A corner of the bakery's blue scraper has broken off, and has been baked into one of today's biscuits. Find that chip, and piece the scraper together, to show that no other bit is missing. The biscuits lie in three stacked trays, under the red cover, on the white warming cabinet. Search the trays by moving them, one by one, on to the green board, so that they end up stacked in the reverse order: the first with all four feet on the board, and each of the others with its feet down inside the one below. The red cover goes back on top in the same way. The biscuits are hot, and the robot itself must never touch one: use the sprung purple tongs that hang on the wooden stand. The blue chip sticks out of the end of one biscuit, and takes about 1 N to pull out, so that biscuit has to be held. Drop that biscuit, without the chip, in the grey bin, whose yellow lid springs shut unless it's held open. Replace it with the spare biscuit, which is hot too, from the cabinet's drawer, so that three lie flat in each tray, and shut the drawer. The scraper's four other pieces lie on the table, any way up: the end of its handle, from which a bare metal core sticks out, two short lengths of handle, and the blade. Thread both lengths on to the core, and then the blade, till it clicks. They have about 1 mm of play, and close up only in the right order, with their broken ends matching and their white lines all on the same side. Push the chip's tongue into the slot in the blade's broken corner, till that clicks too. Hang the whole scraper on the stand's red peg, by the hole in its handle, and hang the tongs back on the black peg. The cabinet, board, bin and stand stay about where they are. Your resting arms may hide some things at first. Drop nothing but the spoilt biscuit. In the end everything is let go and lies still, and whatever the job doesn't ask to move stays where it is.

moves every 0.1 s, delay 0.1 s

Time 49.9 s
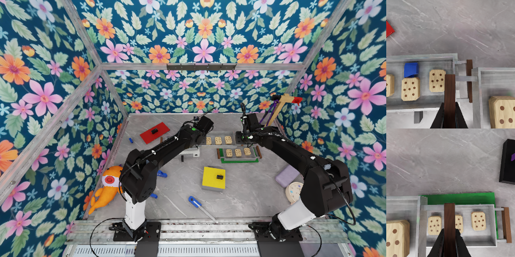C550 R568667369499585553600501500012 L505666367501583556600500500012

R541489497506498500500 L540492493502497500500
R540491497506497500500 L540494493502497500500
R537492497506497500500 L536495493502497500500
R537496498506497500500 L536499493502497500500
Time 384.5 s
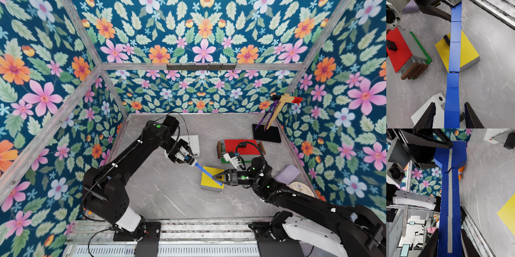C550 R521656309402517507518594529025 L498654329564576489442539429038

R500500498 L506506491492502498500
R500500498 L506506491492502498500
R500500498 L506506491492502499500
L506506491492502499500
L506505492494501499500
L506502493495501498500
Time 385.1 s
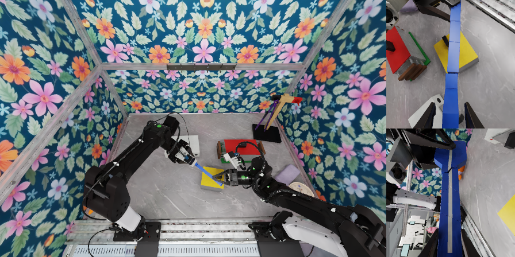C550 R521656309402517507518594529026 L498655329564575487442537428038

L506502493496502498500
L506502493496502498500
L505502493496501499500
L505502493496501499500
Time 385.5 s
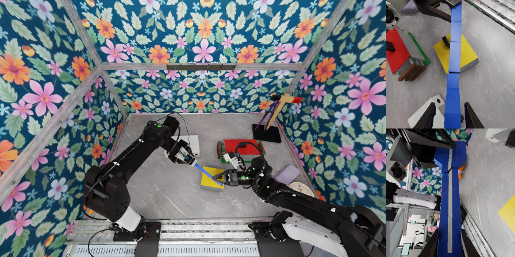C550 R521656309402517506518594529025 L498655329565575487442537428038

L505502493496501499500
L505502494496501499500
L505502494496501499500
L505502494496501499500
L505502494496501499500
L505502494496501499500
L504502494496501499500
L503502495496501499500
L503502496497501500500
L502502496
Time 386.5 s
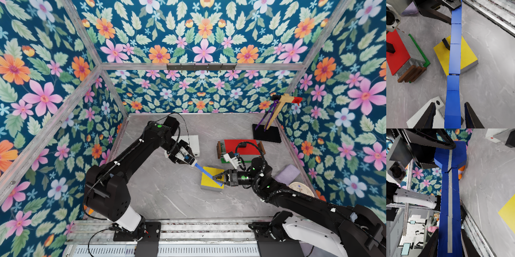C550 R521656309402517506518594529025 L498655328565574485442537427038

L502501497
L502501497
L502501497
L502501497499500500462
L502501497499501500462
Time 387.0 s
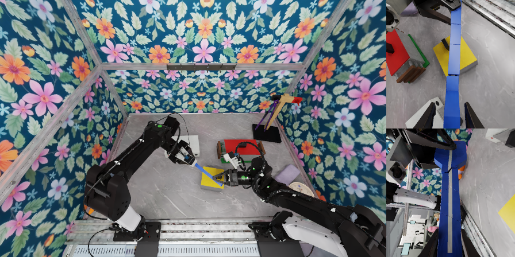C550 R521656309402517506518594529025 L498656328565574485442536427027

L502501497499501500484
L503499499499500500488
L503500499499500500488
L502500499499500500488
R499499501501500500525 L502499499
R499499501501500500525 L503500499
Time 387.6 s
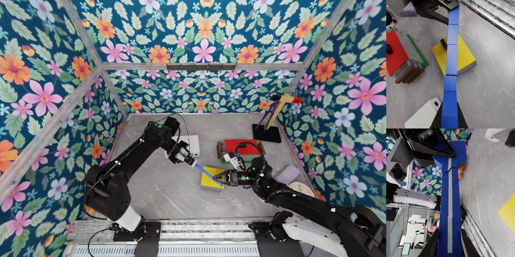C550 R521656309402517506518594529026 L498656328565574484442536427013

R500500501500500500522 L503500499
R500502500 L502499499
R500504500 L502499499
R500504500 L502499499
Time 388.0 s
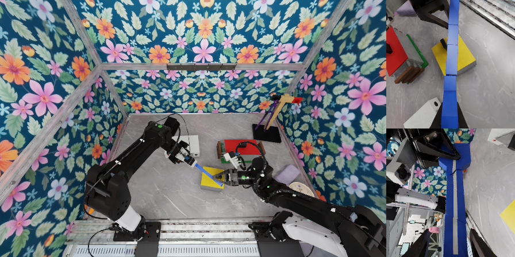C550 R521654309401515507516594531049 L498656328565574484442535427013

R507501508498500498500 L502499499
R514498515498500498500 L502499499
R521493523498502498500 L503499499
R523490524498502498500 L502499499
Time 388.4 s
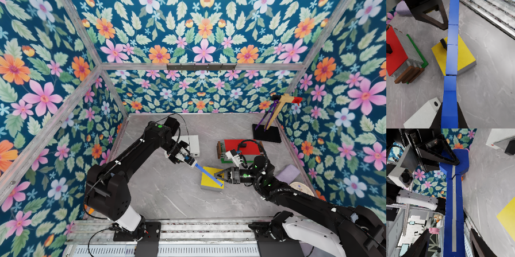C550 R524653312401514509516593532049 L498656328565574484442535427013

R524489521498506499505 L494495505498495497490
R524488520498510499505 L485491511496489495490
R523486517499515501505 L482487516495484493490
R522484518500518502500 L482484518494481491490
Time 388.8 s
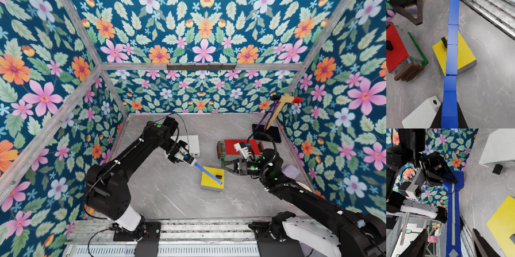C550 R532648321403513519519592533054 L496656329566573485446534423013

R521485520499522502500 L491480517495481489490
R521489521498525503500 L498475517497481488490
R521493521497526503500 L506472519498481487490
R521495523497527504500 L512471520498480487490
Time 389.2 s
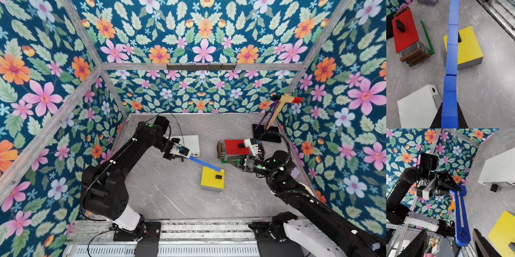C550 R538640325407507536521591536056 L492655334572569493464529411013

R521494525498528504500 L517472522498480487490
R521494526498528504500 L521471524498479487490
R520493525498528504500 L527470526498479487490
R520493525499528505500 L533468526499479487490
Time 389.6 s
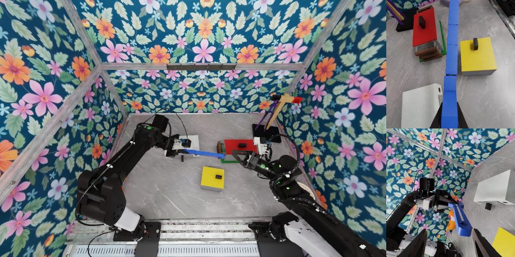C550 R543635330418501558525591534056 L495652339577563504486523404013

R520494526499528505500 L537468526500479487490
R519495526499527504500 L536469527502479489490
R517497523498523503500 L530470527504481491490
R514498522498519503500 L525470526506483492490
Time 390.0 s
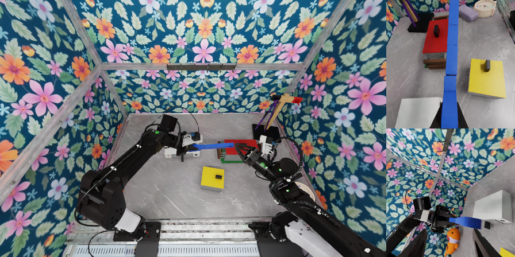C550 R546631336433496574528591531056 L506649343581558511503515401013

R511498521498516502500 L520472525506485493490
R507497519499513502500 L518474523507488494490
R505493516500511502500 L516476521508490494490
R504492513500509502500 L514477521509491495490
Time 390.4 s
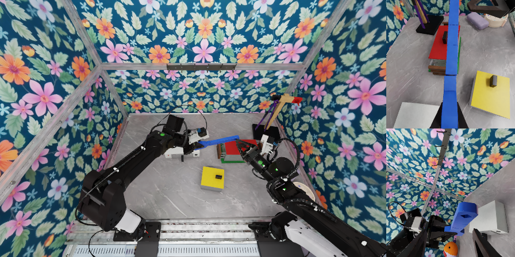C550 R549631340443496582531591526056 L512647345581556518514511402013

R504492512500508502500 L513477521509492495490
R503493511500507502500 L512478521509493495490
R502495511500507501500 L512477521509493495490
R502496510499506501500 L513475521510493495490
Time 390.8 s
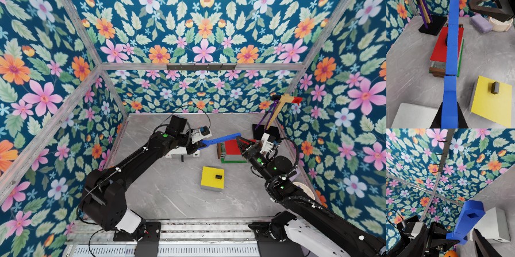C550 R549629343448493585532591526056 L515647346580556521519509402013

R502496508499505501500 L511473520511495495490
R502497506499504501500 L509472519512496495490
R501498505499503501500 L507473519512496495490
R500500504 L506474518512497495490
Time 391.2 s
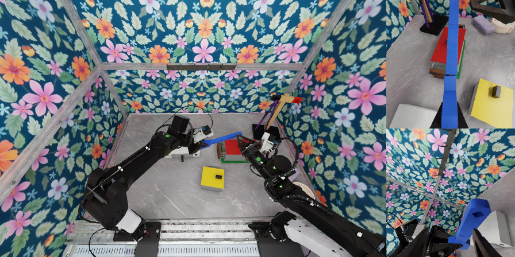C550 R550628344451492587532591526056 L517647347580556523522508403013

R499500504 L506474517512497495490
R499501503 L506474516512498496490
R499502503497501500500 L506475516512498496490
R499502503497502500500 L506475516512498496490
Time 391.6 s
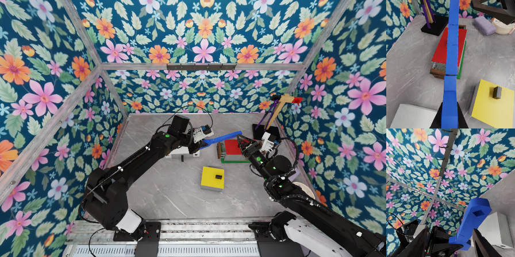C550 R550628344451491587531591527056 L517647347580556523523508403013

R499502503497501500500 L505475516512498496490
R500502504497501500500 L505475516512498496490
R500502504497501500500 L506475516512498496490
R500502504497501500500 L506475516512498496490
R500502504497501500500 L505475516512498496490
R500502504497502499500 L505475516512498496490
R500502504497502499500 L506475516512498496490
R500503503497501499500 L506475516512498496490
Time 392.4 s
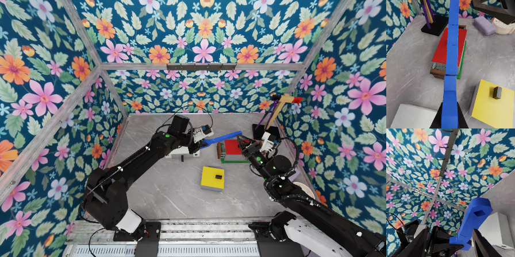C550 R550627344452491587531591527056 L517647347580556523523508403013

R500506503497501499500 L505475516512498496490
R500506503497501499500 L505475516512498496490
R500506503497501499500 L505475516512498496490
R500506503497501499500 L506475516512498496490
R500505503497501499500 L506475516512498496490
R500505502497501499500 L505477514511498496490
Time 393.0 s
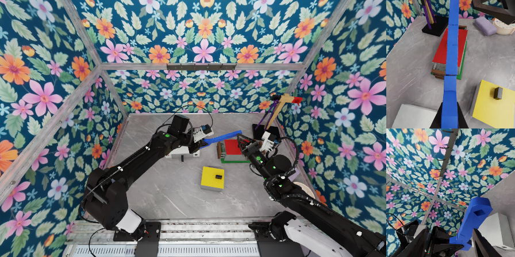C550 R550627345452491587531591526056 L517646348580555524523509403013

R500503502 L504481512509498497490
R501502501 L504483511509498497490
L504482511509499497490
L504482510509499497490
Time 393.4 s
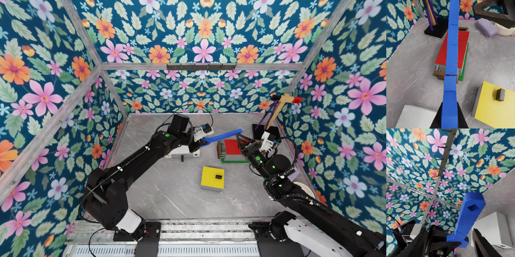C550 R550628345452493587532591525056 L517645348580555525524510403013

L504482510509499496490
L504482510509499496490
L504482510508499497490
L504483510508499497490
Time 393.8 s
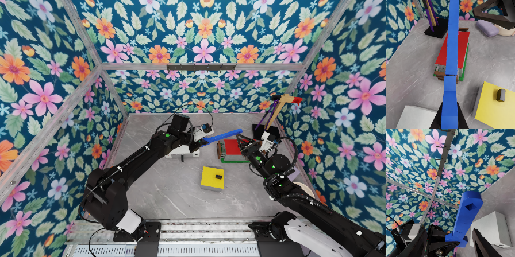C550 R550629345452493588532592524056 L517645349580554526524511403013

L504483510508499497490
L504483510508499497490
L504483510508499497490
L504483510508499497490
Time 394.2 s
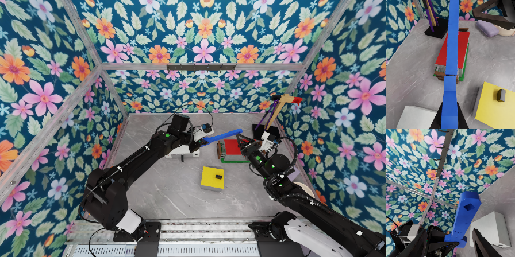C550 R550629345453494588532592524056 L517645349580554526524511404013

L504485509507499497490
L503489506506499498490
L501494503504499499490
L500497502
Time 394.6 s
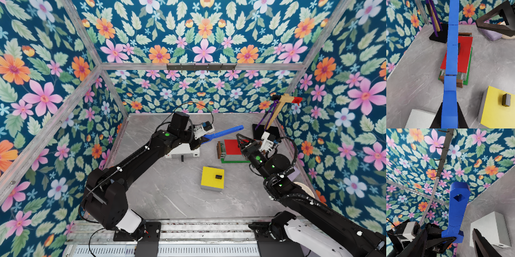C550 R550629345453494588532592524056 L518642351581551529525516404013

L500498501
L500498501
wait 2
R499501504501500501500
R499502508501500502500
R499503511501500503500
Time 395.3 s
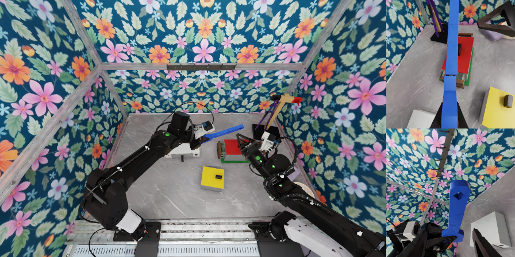C550 R550629345453494588532592524056 L518641351581551530525517405013

R499503513502500504500
R500500513503500505500
R501498513504500505500
R501496514504500504500
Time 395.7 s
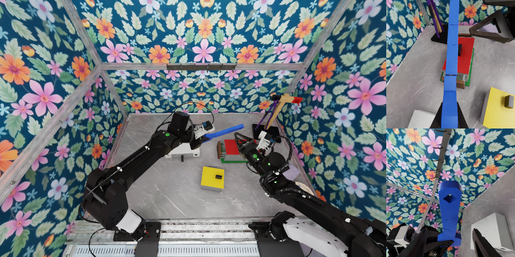C550 R549631349453493588530593523056 L518641351581550531525517405013

R499495514504499504500
R497494515504499503500
R497495513503499502500
R497495511
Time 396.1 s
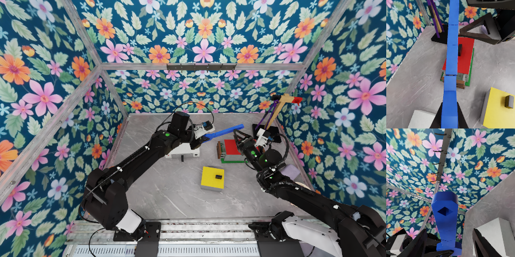C550 R548631354454490588527593524056 L518641351581550531525517405013

R497496510
R497498509
R496501509
R495502509
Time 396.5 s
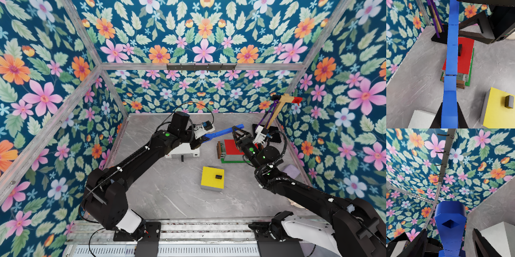C550 R547629356454489588526593526056 L518641351581550531525517405013

R496502507
R498502505
R499502502
R499502502
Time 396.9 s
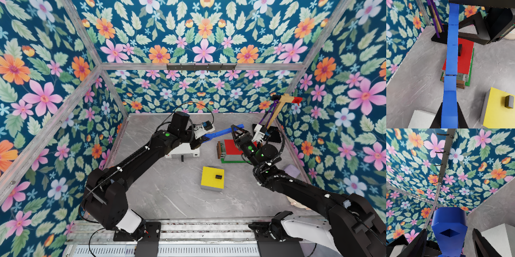C550 R546629358454488588526593526056 L518641351581550531525517405013

R499503501
R499503501
R499503501
R499503501
R499503501
R499503501
R499503501
R499503501
R500503501
R500502501
hold
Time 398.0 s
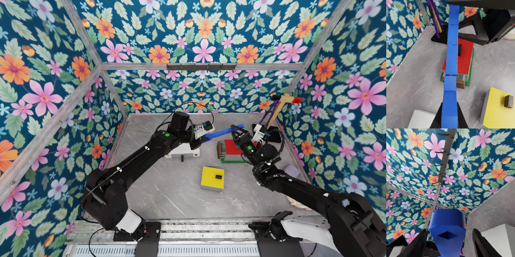C550 R546629358454488588526593526056 L518641351581550531525517405013

R500502501
hold
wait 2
R501501500500499500460
R501501500500499500460
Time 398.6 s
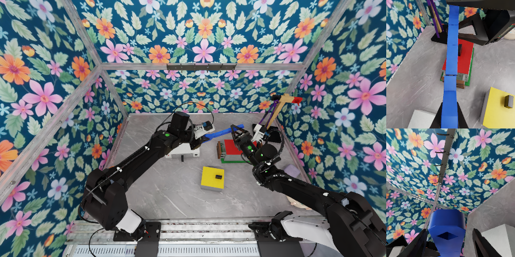C550 R546629359454488588526593526047 L518641351581550531525517405013

R500501500500499500462
R500501500500499500475
R500502500500499500475
R500501499500499500475
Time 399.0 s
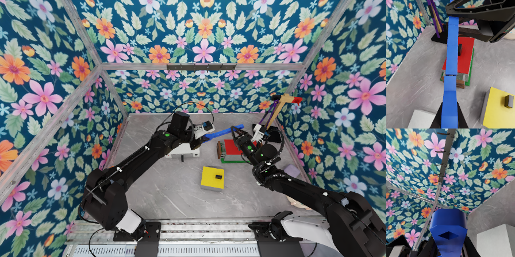C550 R546629359454488588526593527026 L518641351581550531525517405013

hold
hold
hold
hold
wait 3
